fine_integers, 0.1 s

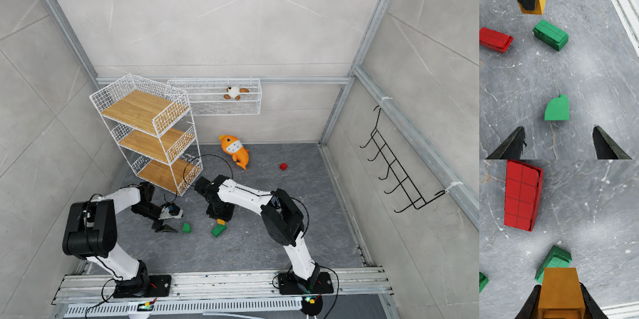R 235 16 77, -2 1 -100, -26 -97 0, 32. L 224 203 65, -11 -69 -71, -99 15 0, 67. Camera -135 -50 904, 65 -1 -76, -2 -100 0
23511,1615,7715,-31083,4030,307,3207,22356,20327,6490,16066,-18725,6550,6696

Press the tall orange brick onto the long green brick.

23921,1071,8027,-29560,10592,423,0,22365,20332,6494,16068,-18726,6552,6756
